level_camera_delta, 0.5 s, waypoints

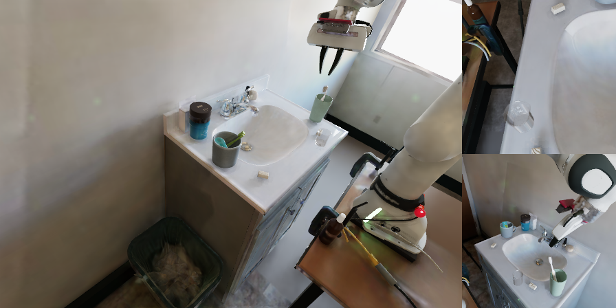R 408 341 899, -12 88 -45, -81 18 56, 28. Camera 579, 10 66 74, 99 -15 0

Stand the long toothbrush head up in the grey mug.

R560544557483488527501
